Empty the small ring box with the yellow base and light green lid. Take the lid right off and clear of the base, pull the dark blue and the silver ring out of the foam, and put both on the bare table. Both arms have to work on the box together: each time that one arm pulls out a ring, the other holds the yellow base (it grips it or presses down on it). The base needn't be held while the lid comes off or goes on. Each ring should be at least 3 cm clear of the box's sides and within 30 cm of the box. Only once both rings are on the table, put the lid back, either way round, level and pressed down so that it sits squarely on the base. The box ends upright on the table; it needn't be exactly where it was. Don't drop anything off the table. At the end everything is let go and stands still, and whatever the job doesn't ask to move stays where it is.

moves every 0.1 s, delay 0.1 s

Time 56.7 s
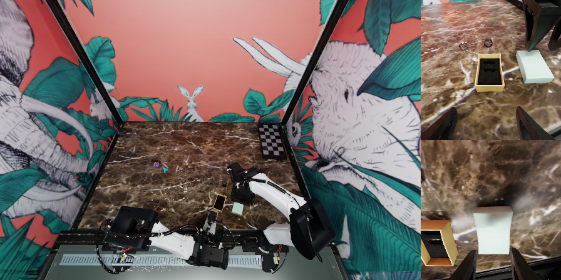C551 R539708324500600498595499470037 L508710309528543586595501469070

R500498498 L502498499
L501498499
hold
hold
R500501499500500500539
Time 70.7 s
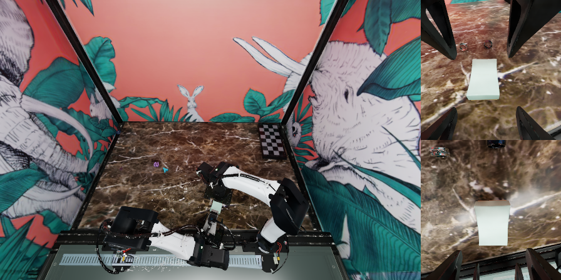C551 R512703324501600495595498470070 L509709309527543586595501469070

R503489504503500500500
R503489504503500500500
R503489504503500500500
R503489504503500500500
R503489504503500500500
R503489504503500500500
R502490504503500501500
R502493502
R501497501
hold
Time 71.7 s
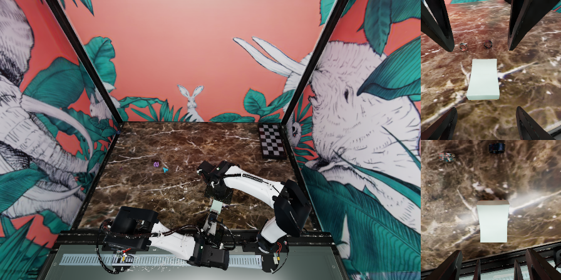C551 R512700324500600498595499470070 L509709309527543586595501469070

hold
hold
hold
hold
hold
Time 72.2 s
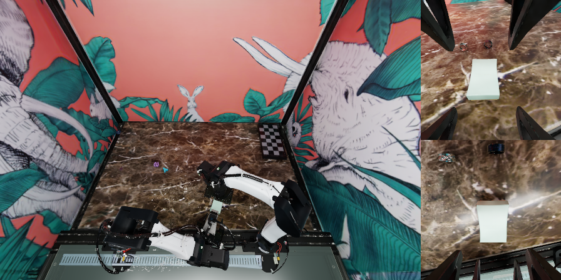C551 R512700324500600498595499470070 L509709309527543586595501469070

hold
hold
hold
hold
hold
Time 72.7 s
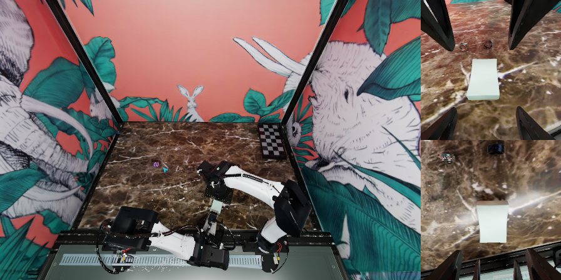C551 R512700324500600498595499470070 L509709309527543586595501469070

hold
hold
hold
hold
hold
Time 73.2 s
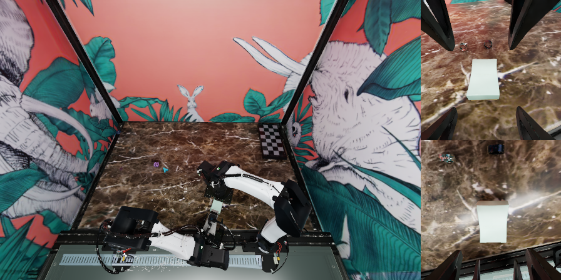C551 R512700325500600498595499470070 L509709309527543586595501469070

done
